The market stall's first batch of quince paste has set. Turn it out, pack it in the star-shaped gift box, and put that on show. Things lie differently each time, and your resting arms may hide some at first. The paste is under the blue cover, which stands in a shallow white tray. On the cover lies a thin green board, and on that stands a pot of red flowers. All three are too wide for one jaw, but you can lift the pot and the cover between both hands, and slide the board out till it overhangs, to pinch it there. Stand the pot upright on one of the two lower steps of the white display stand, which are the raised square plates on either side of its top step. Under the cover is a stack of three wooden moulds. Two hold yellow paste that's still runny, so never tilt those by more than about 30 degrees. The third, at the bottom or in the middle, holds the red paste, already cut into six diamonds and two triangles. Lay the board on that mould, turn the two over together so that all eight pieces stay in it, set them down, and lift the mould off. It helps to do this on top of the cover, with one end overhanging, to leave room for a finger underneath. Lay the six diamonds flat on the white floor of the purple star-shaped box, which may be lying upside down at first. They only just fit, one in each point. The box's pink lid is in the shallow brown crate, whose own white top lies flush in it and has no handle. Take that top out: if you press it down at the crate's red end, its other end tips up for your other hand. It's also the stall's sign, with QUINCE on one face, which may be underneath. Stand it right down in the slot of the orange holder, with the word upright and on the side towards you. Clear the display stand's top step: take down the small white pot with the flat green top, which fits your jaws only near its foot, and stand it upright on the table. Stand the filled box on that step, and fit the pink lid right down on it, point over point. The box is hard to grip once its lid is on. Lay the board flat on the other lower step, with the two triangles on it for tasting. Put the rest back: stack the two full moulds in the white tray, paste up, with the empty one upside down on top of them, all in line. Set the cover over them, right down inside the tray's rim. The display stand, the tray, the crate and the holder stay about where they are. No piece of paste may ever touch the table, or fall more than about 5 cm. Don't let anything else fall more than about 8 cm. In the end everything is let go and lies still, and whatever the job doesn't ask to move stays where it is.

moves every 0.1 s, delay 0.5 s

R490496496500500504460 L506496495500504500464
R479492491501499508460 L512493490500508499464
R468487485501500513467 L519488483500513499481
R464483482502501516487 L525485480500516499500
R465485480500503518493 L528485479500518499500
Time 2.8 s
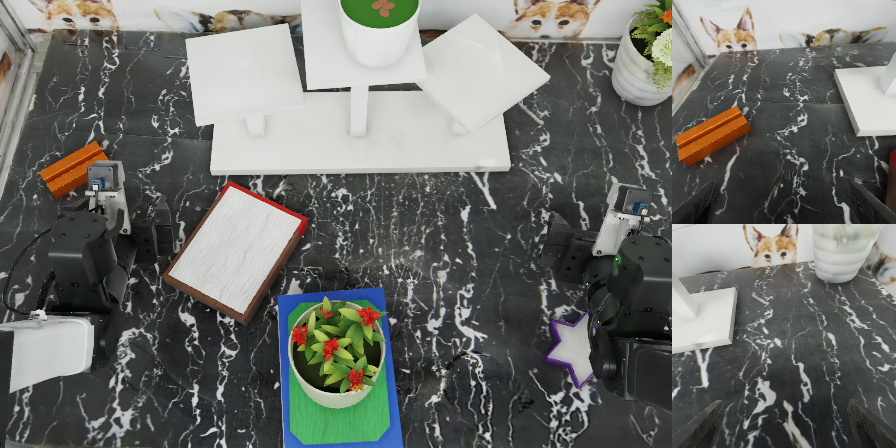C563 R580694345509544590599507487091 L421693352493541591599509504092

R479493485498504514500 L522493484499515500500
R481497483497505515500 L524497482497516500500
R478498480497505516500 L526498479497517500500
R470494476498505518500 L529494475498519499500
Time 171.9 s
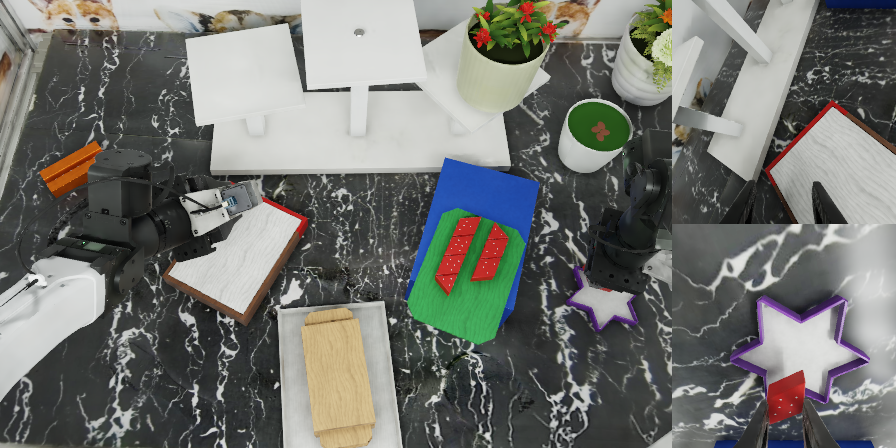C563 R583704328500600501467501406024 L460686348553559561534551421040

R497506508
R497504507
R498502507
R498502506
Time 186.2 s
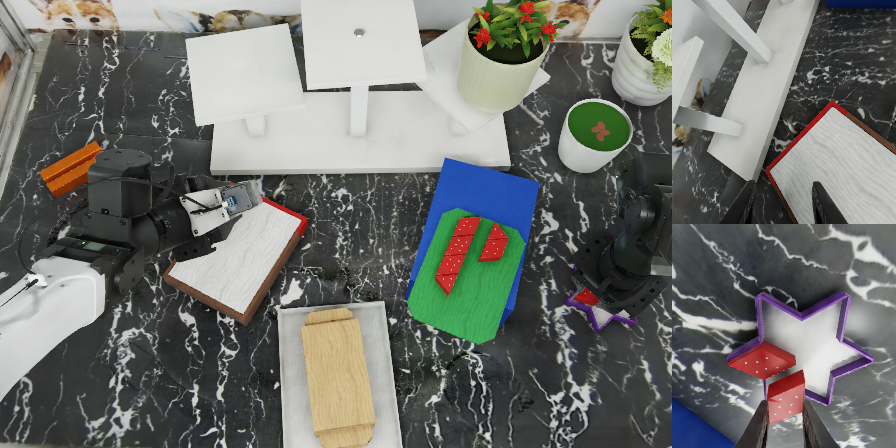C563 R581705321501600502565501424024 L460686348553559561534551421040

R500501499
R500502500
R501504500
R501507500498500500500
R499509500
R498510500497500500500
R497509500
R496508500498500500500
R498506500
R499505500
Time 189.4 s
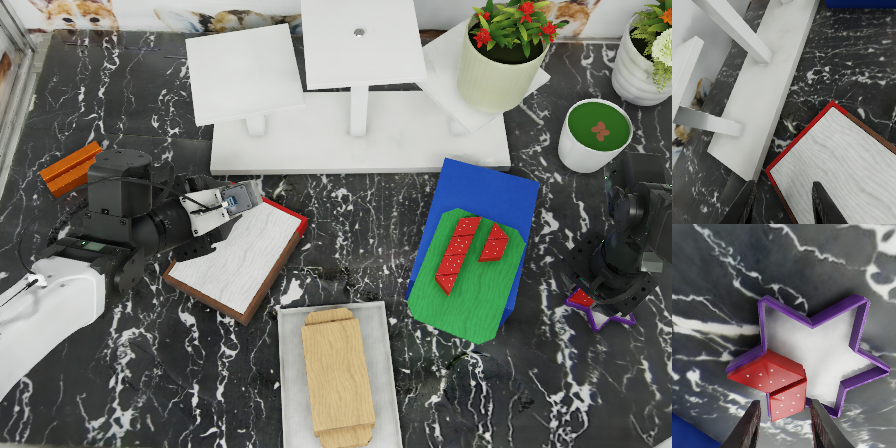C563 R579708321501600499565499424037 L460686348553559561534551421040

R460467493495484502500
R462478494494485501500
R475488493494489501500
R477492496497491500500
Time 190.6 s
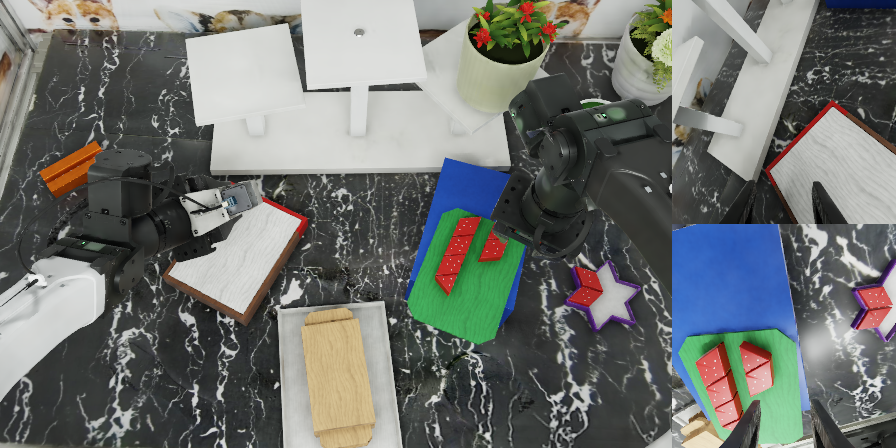C563 R550680328498600505588504453037 L460686348553559561534551421040

R497508503
R497510502
R498509501500499499500
R499506500
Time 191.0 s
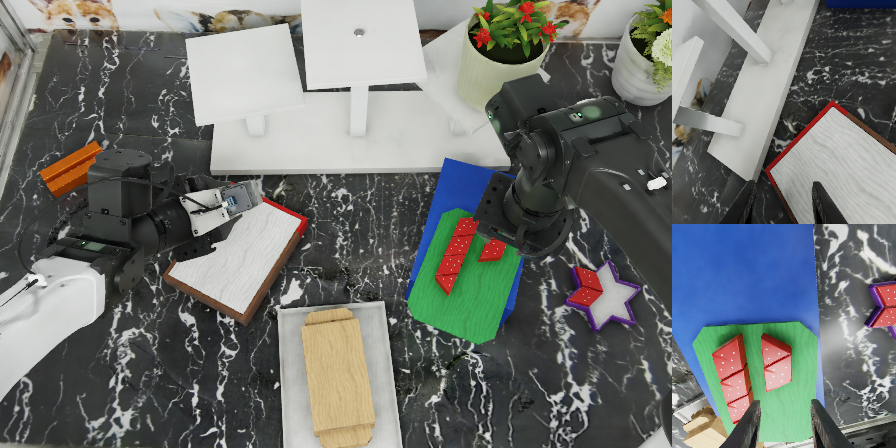C563 R546681329498600504590504456037 L460686348553559561534551421040

R501503500
R502502500
R502503499
R502502499
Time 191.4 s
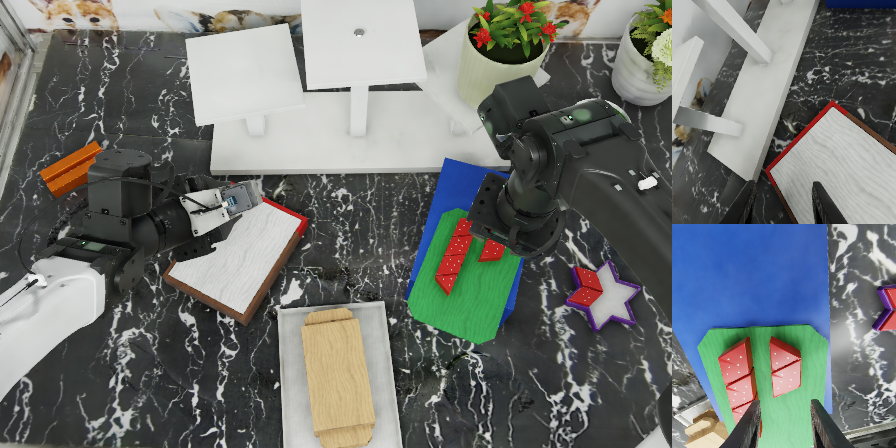C563 R545682330498600505590504456037 L460686348553559561534551421040

R502502499
hold
hold
hold
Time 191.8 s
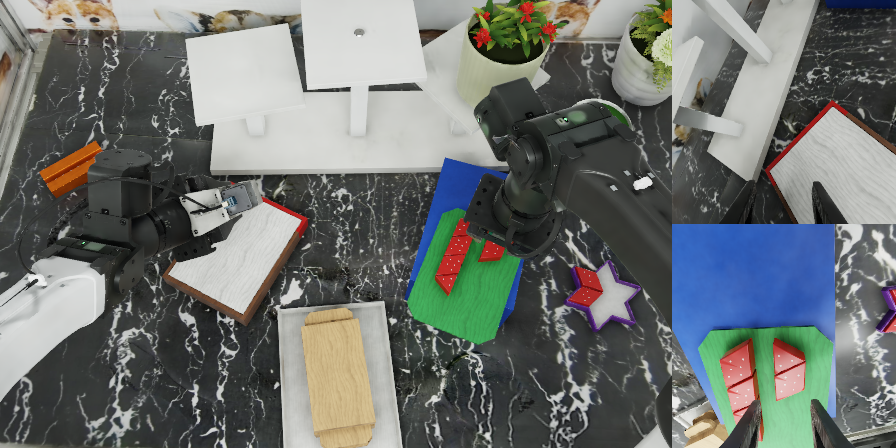C563 R544683330498600506590504456037 L460686348553559561534551421040

hold
hold
R501503500499500500500
R501506500498499499500
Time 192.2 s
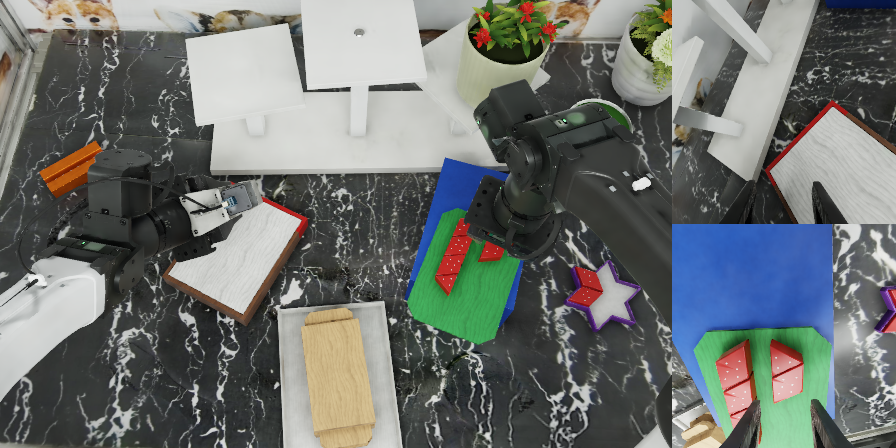C563 R545684330499600505590503456037 L460686348553559561534551421040

R501508500497499499500
R501510500496499499500
R501511501496499499500
R501510501497499499500
R500507500
R500503500
hold
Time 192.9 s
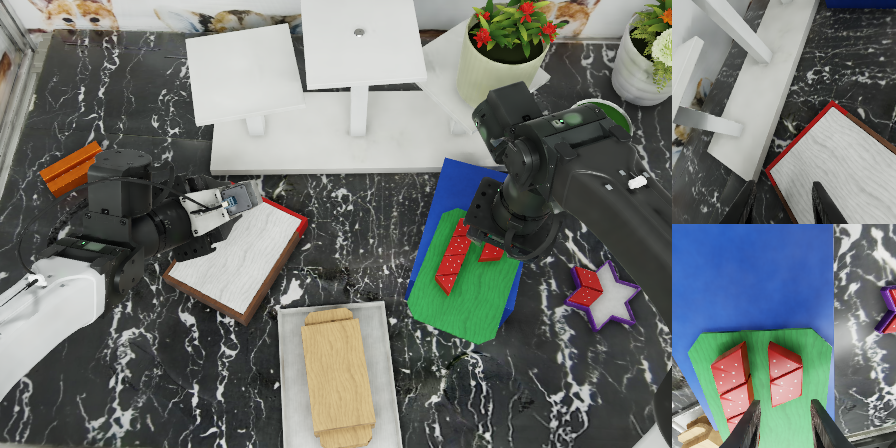C563 R545685329500600504590502457037 L460686348553559561534551421040

hold
hold
R501501500499500500480
R500501500499500500480
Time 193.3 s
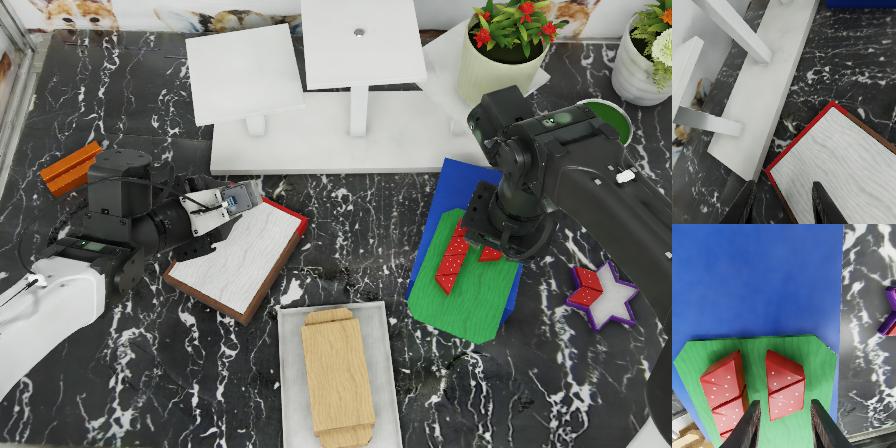C563 R545688329500600501590500457037 L460686348553559561534551421040

R500501500499500500489
R500501500499500500494
R500501500499500500494
R500501500499500500494
R500501500499500500504
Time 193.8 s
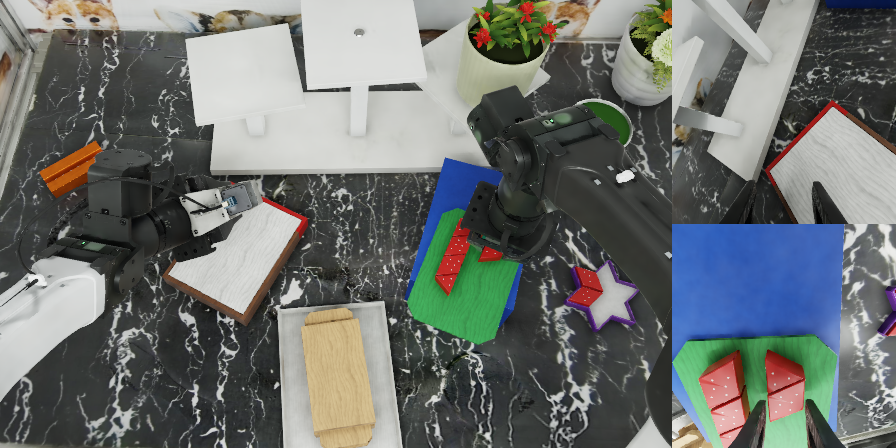C563 R545688329501600501591500458027 L460686348553559561534551421040

hold
hold
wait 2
R498498498
R498496496
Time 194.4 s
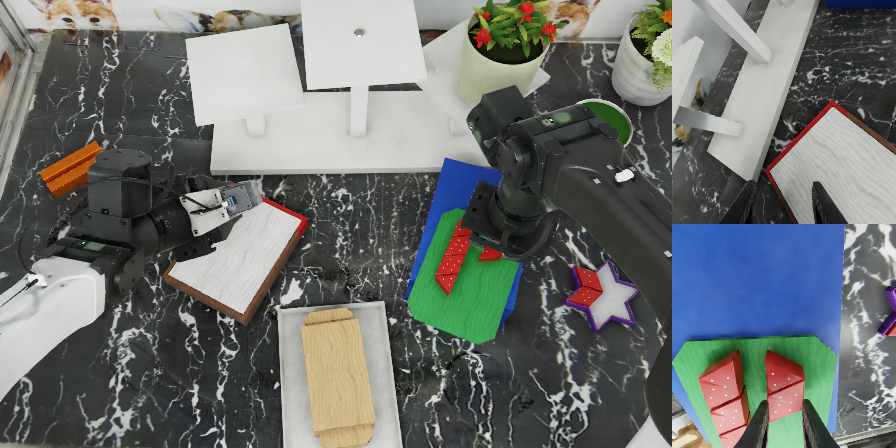C563 R545688329501600500591500458024 L460686348553559561534551421040

R498489496502500501500
R498482496505500502500
R501475496507500503500
R504468495509500504500
R518468492508493503500
R530472488506487501500
R532481487504487499500
R535490488502484498500
R536496490502481498500
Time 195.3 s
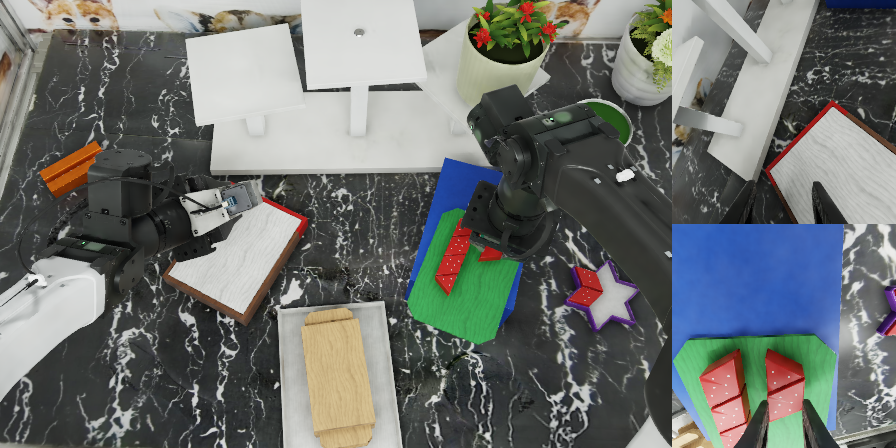C563 R545687329500600501591500458024 L460686348553559561534551421040

R535497492502481498500
R537499494503481499500
R536501496504479499500
R535503496505479499500
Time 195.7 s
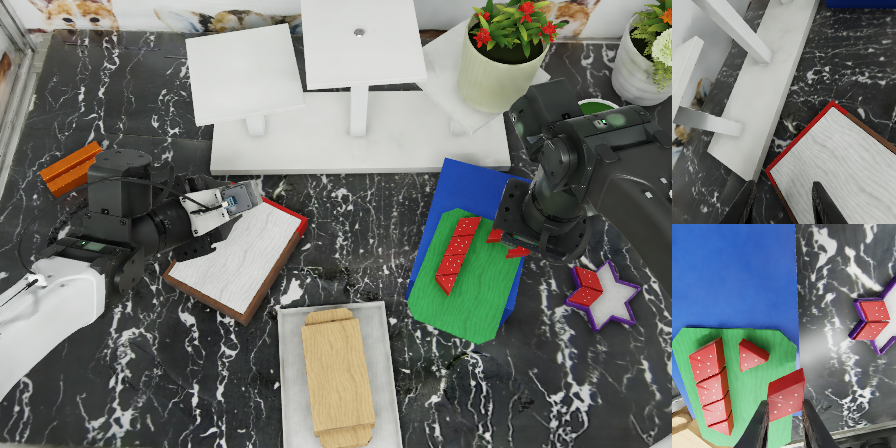C563 R553681328499600505594503465024 L460686348553559561534551421040

R533507494505479499500
R531511492506478499500
R528511492506479499500
R524512493506480499500
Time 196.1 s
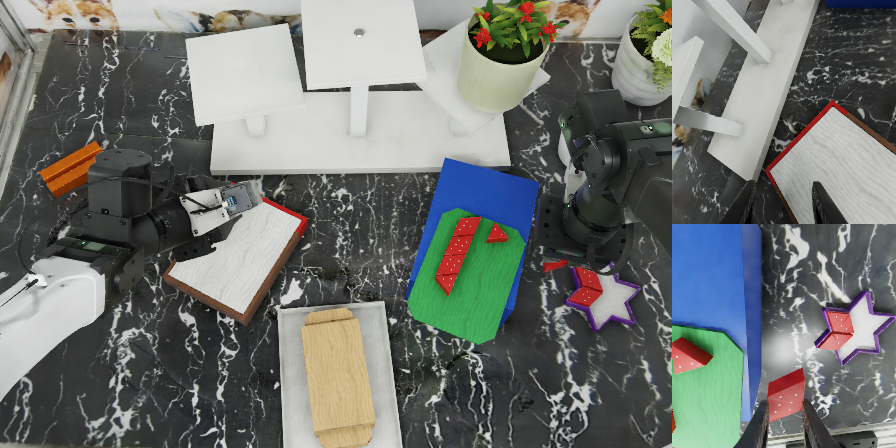C563 R565684325501600501598500480024 L460686348553559561534551421040

R519510495507482499500
R515509495507484499500
R512506497508487499500
R508499502508491499500
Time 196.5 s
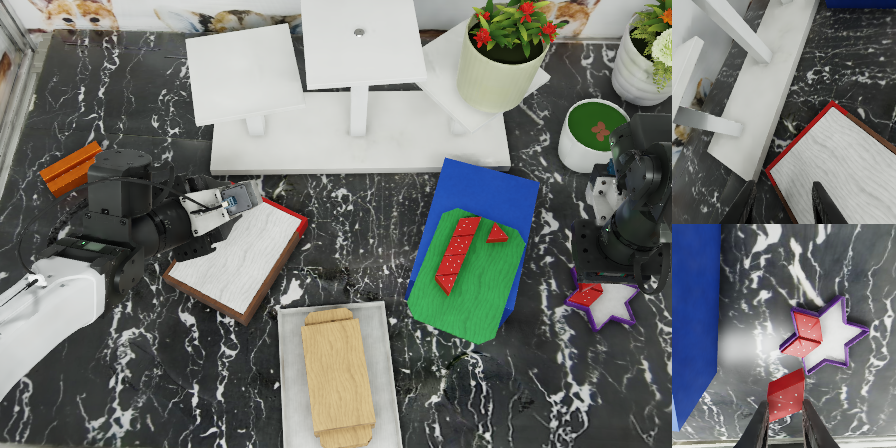C563 R577691320501600499600499496024 L460686348553559561534551421040

R504499504508494499500
R503500505507496499500
R502502503506497499500
R502501503506498499500
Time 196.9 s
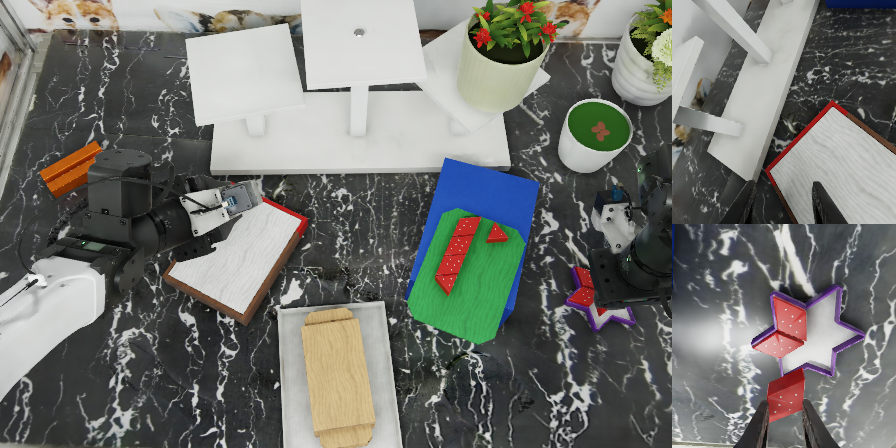C563 R583697316500600497599500511024 L460686348553559561534551421040

R502502503506499499500
R502502503505499500500
R502502503505499500500
R502500504505500500500
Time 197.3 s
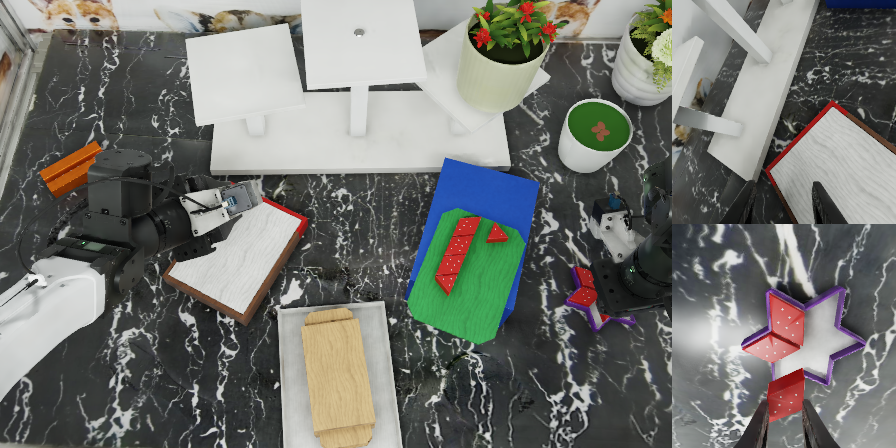C563 R585701315501600499598500518024 L460686348553559561534551421040

R501499502504500499500
R501497502504500499500
R501497502503500499500
R500496501503500500500
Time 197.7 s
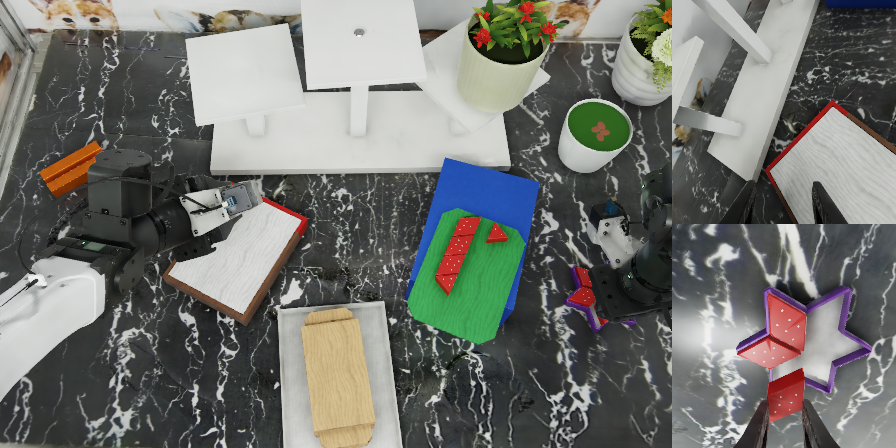C563 R585703315501600501598499519024 L460686348553559561534551421040

R500496501
R500496501
R500496501
R500495502
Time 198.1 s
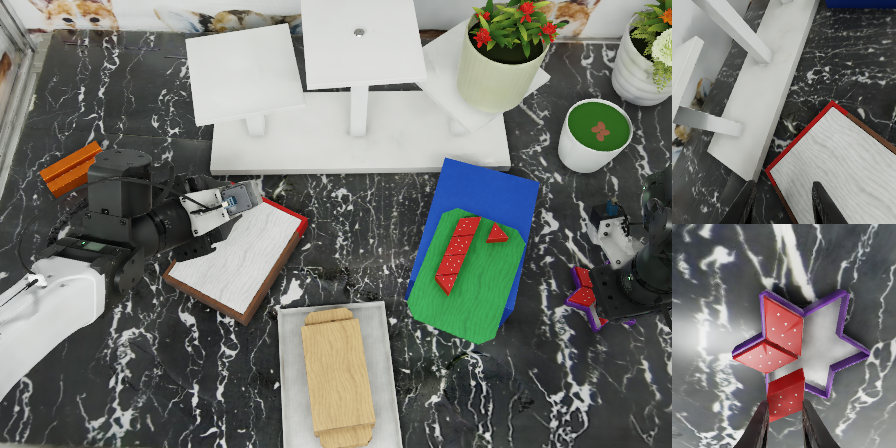C563 R586703315501600502598499520024 L460686348553559561534551421040

R500497501
hold
hold
hold
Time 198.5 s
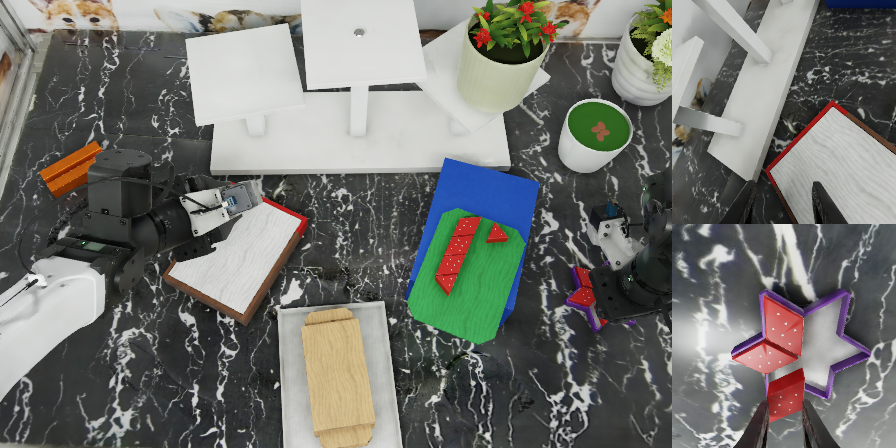C563 R586704315501600502598499520024 L460686348553559561534551421040

R499503500
R498506501498501500500
R498505501
R498504501
